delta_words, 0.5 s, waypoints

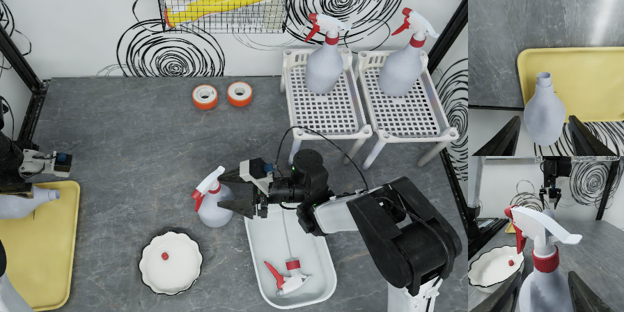R -18 714 324, -100 7 -1, 0 2 100, 58. L -437 722 347, -2 100 0, 10 0 -99, 58. Camera 845, 0 87 50, 100 0 0

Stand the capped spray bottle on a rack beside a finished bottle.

R left 10 down 1 away 1 tipaway 0 open 1 L left 2 down 20 away 5 tipaway 1 open 1
